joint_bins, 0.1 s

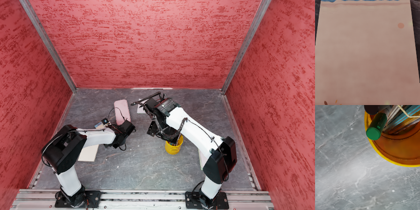R joints 44 98 97 -87 1 64, 233 -95 197, 3 -2 -100, -37 -93 1, 93. L joints -36 105 54 -27 -44 -73, 334 209 39, 53 48 -70, 67 -74 -1, 92. Camera -114 -62 882, 63 0 -78, 1 -100 1

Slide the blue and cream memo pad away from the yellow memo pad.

128 128 128 128 128 128 255 128 128 127 129 128 128 255
